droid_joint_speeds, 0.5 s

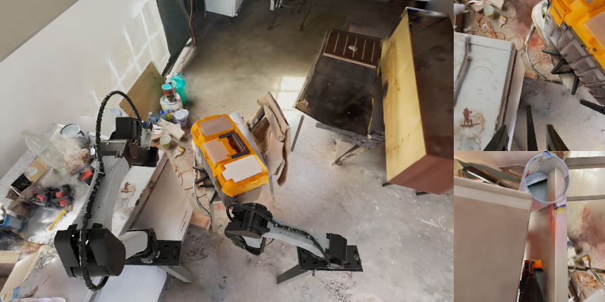R joints 75 170 57 83 78 109, 247 -29 -131, 99 -8 -10, -11 -16 -98, 0. L joints 4 68 62 -57 5 8, 280 314 186, 45 -7 -89, -9 -100 3, 36. Camera -151 34 910, 54 2 -84, 3 -100 -1

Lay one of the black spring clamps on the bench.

[-0.02, -0.17, -0.10, -0.07, -0.01, -0.01, 1.00, -0.15, -0.01, -0.48, 0.52, 0.00, -0.08, 0.61]
